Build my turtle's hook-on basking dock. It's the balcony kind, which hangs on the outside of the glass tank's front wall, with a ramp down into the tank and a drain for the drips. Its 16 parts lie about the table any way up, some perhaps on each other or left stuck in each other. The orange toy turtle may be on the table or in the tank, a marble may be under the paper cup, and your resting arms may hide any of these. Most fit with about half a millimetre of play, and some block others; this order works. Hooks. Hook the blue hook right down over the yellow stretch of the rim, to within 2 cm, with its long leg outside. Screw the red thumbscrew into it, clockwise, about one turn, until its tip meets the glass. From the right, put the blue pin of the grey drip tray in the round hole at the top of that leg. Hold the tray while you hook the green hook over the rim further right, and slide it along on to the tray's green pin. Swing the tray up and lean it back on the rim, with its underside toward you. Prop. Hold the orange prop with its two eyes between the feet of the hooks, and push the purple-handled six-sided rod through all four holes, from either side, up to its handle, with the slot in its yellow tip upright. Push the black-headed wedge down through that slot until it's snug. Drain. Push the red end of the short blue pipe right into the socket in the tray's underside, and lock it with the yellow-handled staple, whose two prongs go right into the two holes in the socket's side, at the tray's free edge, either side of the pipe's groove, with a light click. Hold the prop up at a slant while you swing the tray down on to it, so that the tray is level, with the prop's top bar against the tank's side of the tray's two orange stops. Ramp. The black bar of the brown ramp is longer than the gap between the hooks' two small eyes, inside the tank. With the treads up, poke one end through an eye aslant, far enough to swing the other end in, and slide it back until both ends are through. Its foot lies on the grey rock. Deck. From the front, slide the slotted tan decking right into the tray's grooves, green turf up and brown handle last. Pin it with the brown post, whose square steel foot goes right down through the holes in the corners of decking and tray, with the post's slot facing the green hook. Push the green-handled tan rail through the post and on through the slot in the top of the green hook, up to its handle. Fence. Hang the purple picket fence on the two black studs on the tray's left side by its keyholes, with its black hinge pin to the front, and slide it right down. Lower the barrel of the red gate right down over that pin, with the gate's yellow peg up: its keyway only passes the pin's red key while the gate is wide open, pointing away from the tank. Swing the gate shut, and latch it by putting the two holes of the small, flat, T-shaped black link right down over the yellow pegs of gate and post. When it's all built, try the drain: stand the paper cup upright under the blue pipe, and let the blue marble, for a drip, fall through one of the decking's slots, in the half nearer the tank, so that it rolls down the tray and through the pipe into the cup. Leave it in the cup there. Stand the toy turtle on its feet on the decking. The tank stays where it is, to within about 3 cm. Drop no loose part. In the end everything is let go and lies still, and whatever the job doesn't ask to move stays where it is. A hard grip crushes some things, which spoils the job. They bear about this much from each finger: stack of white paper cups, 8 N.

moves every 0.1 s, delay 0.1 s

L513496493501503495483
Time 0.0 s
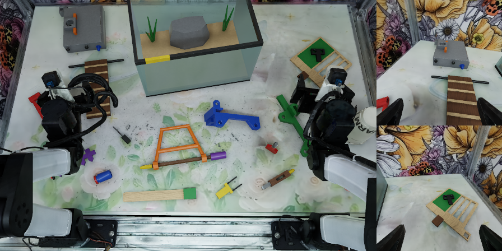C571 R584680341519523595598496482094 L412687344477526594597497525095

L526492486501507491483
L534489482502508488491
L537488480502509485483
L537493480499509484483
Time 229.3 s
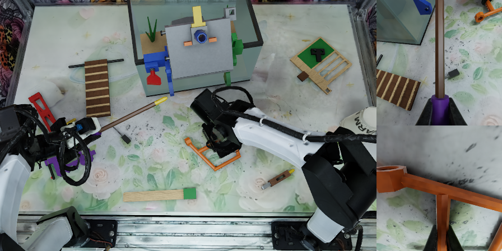C571 R515711305492599510548512413012 L433688309559565548537531412020

R504503497 L480516530518504517490
R504503497 L479516530518503517490
R503503497 L479514529517503517490
R503503497 L482513525515502516490
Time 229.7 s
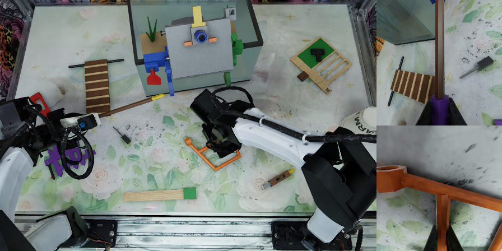C571 R515711305493599510548512413012 L427691320551563558526553420020

R503502497 L484512521512501514490
R503502498 L489510511507500510490
R502502498 L492511508505500508490
R502502498 L494511505504500507490
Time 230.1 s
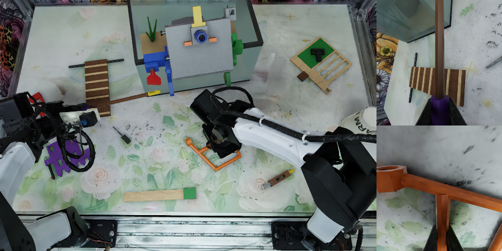C571 R515711305493599510548512413012 L423691327545560566518566428020

R501502498 L495513504502500506490
R501502498 L495514502501500505490
R501501498 L496513502501500505490
R501501498 L496513502501500504490
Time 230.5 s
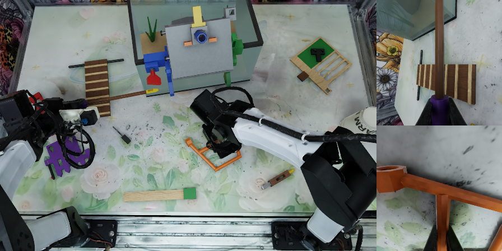C571 R515711305494599509548511413012 L421692331542558569514572431020

L496512501501500504490
L497513499499499503490
L499512497
L500512494497499501490
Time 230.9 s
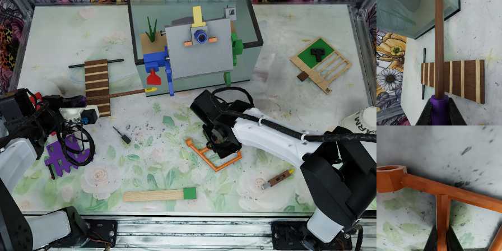C571 R515711305494599509548511413012 L420692333540557572511575435020

L501512493496499500490
L502512492496499500490
L502513492496499499490
L502511493496499499490
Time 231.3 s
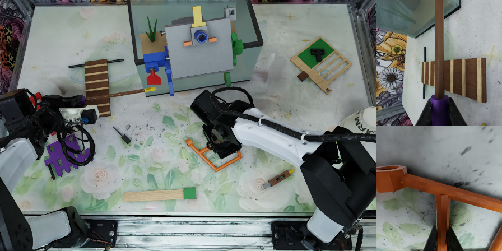C571 R515711305494599509548511413012 L420694332539558571510574434020

L501507496
L501503498
L501502498
L501502499
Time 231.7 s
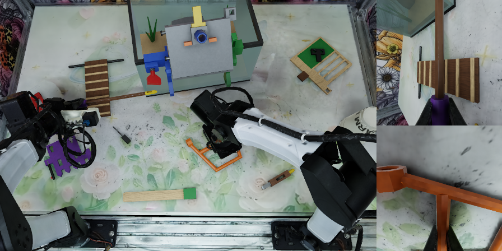C571 R515711305494599509548511413012 L420695332539559571510573433020

hold
hold
R500500500500500501518
R500500500500500501518
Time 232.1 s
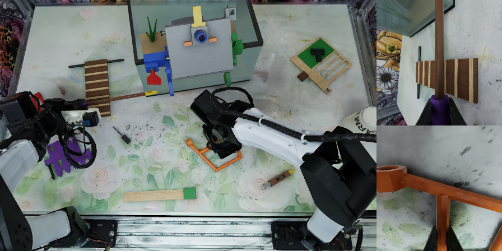C571 R516712305494599509548510413014 L420695331539559570511573432020

R499499501500500501515
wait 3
R501491498
R502482497
R503466496
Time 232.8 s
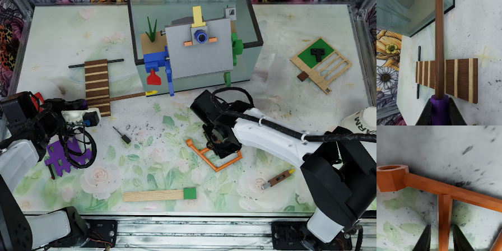C571 R516711304495600507548509413029 L420695331539559570511573432020

R501450499
R494450507505501504500
R489458512508500507500
R490472511507500506500
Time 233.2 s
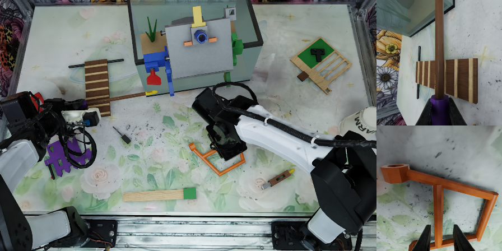C571 R519704301498600503548504412029 L420695331539559570511573432020

R491480511507500505500
R489480512507500506500
R488480513508500506500
R488481513508500506500
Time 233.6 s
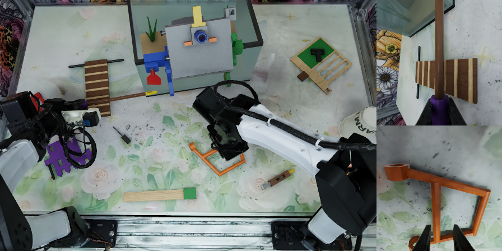C571 R519703301498600503548503412029 L420695331539560570511573432020

R490484512507500505500
R493492508504500503500
R497498505
R499501503
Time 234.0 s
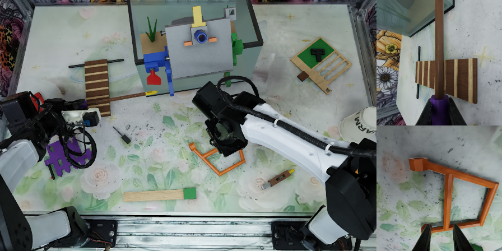C571 R516699303493599508548510413029 L420695331539560570511573432020

R500502502
R500502502
R501502501
hold
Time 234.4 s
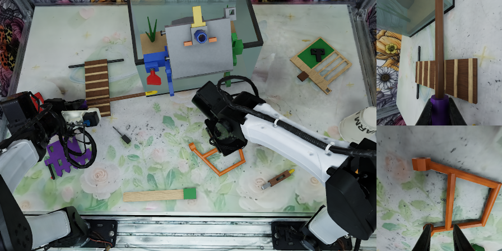C571 R516699303493599509548511413029 L420695331539560570511573432020

R501502500
R501502500
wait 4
R503499498504494499505
R506496497508487499505
R509494495512481498507
R511489494514478498505
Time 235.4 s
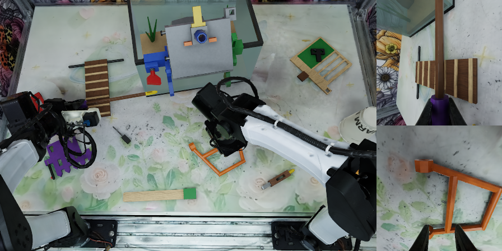C571 R518699303494599512554513417035 L420695331539560570511573432020

R509486496516477498507
R509487497516476497505
R509489497516476495505
R510489497517476495500
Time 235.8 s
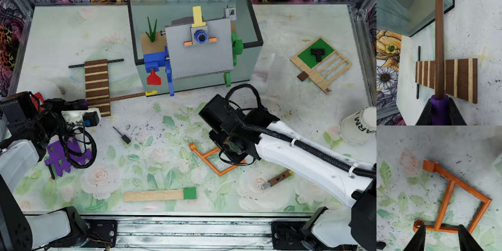C571 R521696301493597524571522433043 L420695331539560570511573432020

R509489498517476494500
R510488498518477494500
R509491499518477493500
R510494499518478493500
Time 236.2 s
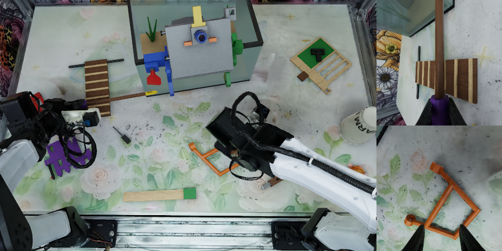C571 R524693299492593537585526455044 L420695331539560570511573432020

R509498499518478493500
R508501499518478493500
R507504500519479492500
R506505501520479492500
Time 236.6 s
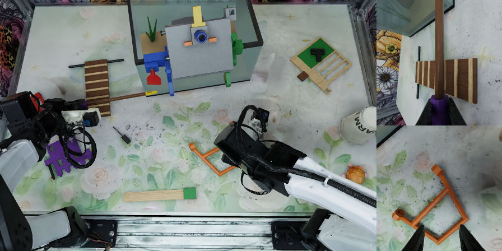C571 R528695297491587548595522477044 L420695331539560570511573432020

R506506501521480492500
R506506502521480493500
R504504503520482493500
R502502504519484494500
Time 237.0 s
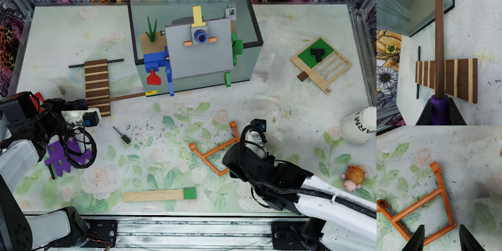C571 R532700294489580558599514499044 L420695331539560570511573432020

R500499504517486495500
R498496504513491498500
R498496504512493499500
R499497503511493499500
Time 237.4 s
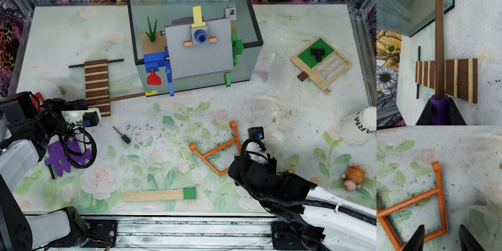C571 R533701295487574566599507512044 L420695331539560570511573432020

R502501501511492498500
R502501501511492497500
R500499501510493498500
R498497502508495500500
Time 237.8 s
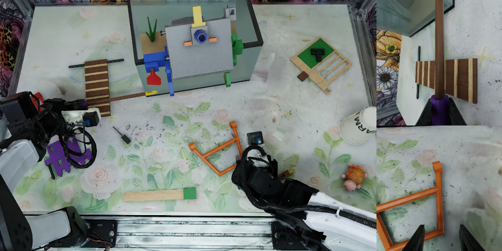C571 R534704294486570570598500519044 L420695331539560570511573432020

R497495503506497502500
R497495503505499503500
R498496502504499503500
R498497501503499502500
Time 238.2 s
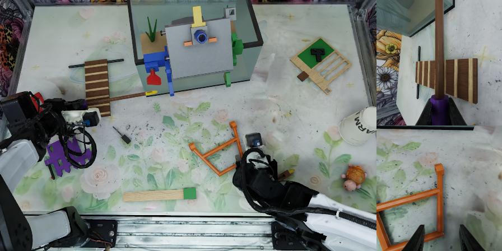C571 R534703295485568572598500521044 L420695331539559570511573432020

R499498500503499502500
R499497500
R499498500
R499498501
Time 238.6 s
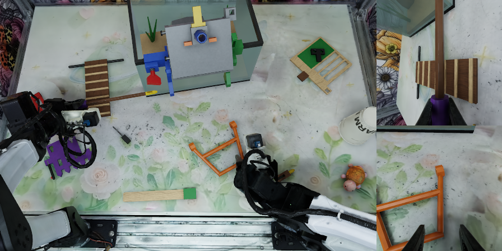C571 R534702295484566573598501521044 L420695331539559570511573432020

hold
hold
hold
hold
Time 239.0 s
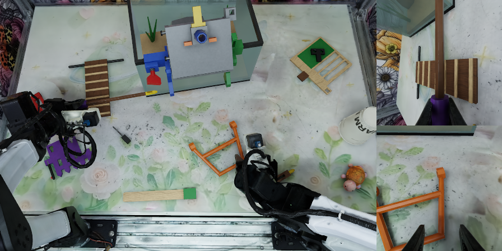C571 R533702295483566573598501522044 L420695331539559570511573432020

R498508507499500500485
R496513512499501500485
R494516515499500500491
R492510511
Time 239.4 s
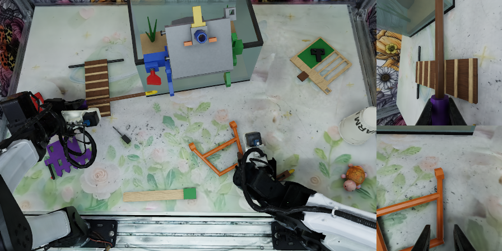C571 R534706297487567573598498520030 L420695331539559570511573432020

R489504510500498504500
R488503510500498505500
R491506509499499503500
R491506508499499503500
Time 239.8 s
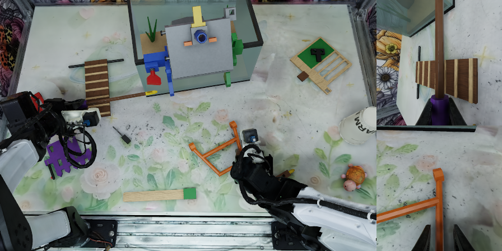C571 R533708300487566574598498519029 L420695331539559570511573432020

R491503506499498503500
R491502507499498504500
R492503507499498504500
R492505508499498503500
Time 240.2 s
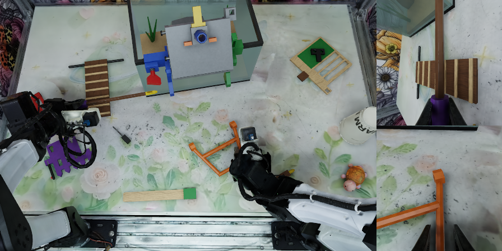C571 R532710302486566574598499519029 L420695331539559570511573432020

R492504505499498502500
R493502503499498502500
R493499502499498503500
R494500502498498503500
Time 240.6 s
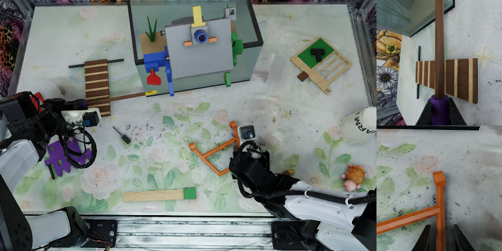C571 R532710303486566574598499520029 L420695331539559570511573432020

R495500501498498502500
R495500501498499502500
R495500500
R496499501
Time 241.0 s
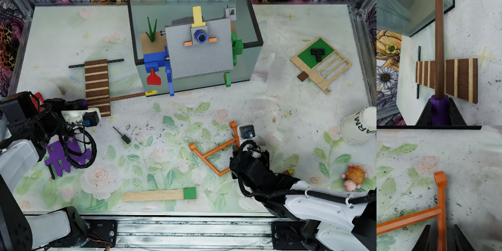C571 R531711303484566573598500521029 L420695331539559570511573432020

R497499501
R498500501
hold
hold
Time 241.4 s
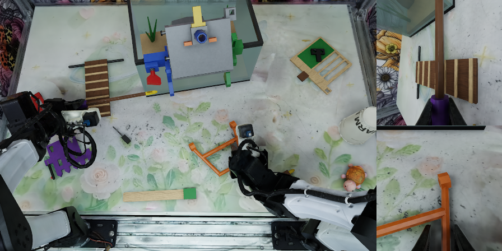C571 R530711303483567573598501521029 L420695331539559570511573432020

hold
hold
R501500500500500500471
R501500500500500500471
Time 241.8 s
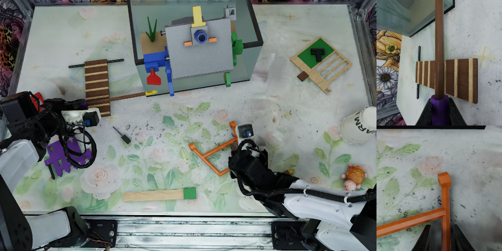C571 R530711303483567573598501521011 L420695331539559570511573432020

R501500500500500500489
R500500500500500500491
R500500500500500500491
R500499500500500500491
R500490500
R500480500
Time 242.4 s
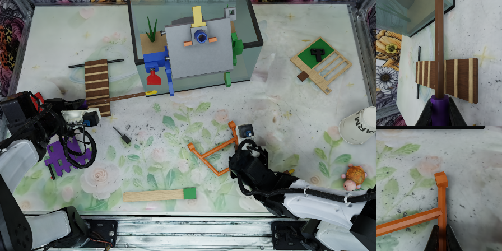C571 R531711303484567572598501521010 L420695331539559570511573432020

R500465500
R500456500
R502469498
R506489495498500497491
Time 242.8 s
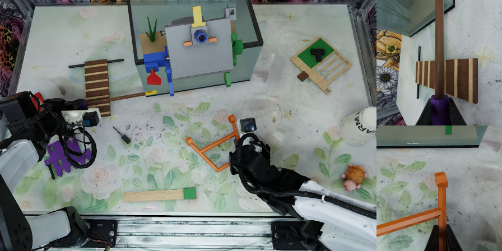C571 R529696305481563575598505521010 L420695331539559570511573432020

R508506494496500495491
R506507495497500496491
R503504497
R502502499
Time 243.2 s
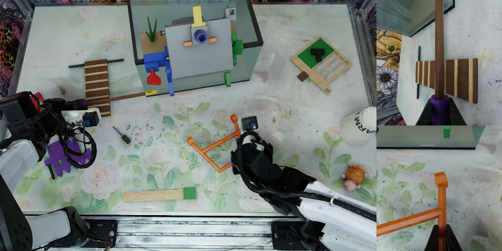C571 R530698304483567573598501521010 L420695331539559570511573432020

hold
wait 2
R493497508501508501491 L509499501
R485493516502515502491 L518499503
R478488525505522503491 L515499503
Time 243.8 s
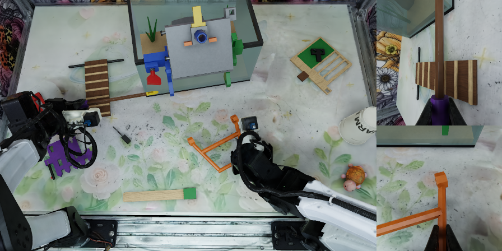C571 R530699305488568572599500517010 L423695332541560569510572432020

R477481528509524505491 L505499502
R487483522509521505491 L496500500501496501490
R495488519508517503491 L494500500501496501490
R498493518507514502491 L495500499500497501490
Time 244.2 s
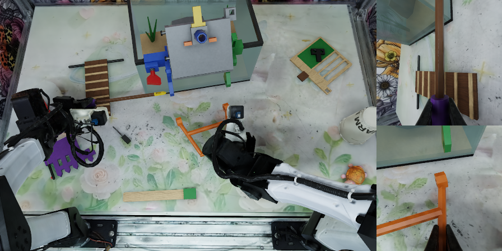C571 R522696312498564577600505499010 L426695332542559569509573432020

R496494518506512501491 L495501499500497501490
R497494515505509501491 L496501498500497500490
R499493514505507501491 L497501498
R500495512504505500491 L498501499
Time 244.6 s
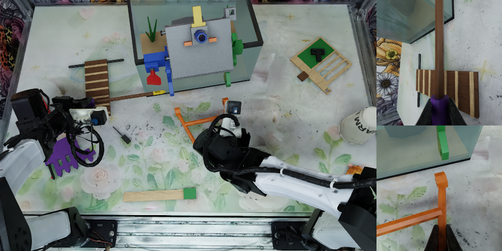C571 R520696315502562578600506493010 L425695332540559569510573432020

R500497514504504500491
R498496515504504500491
R497495515504503500491
R496494515504502500491
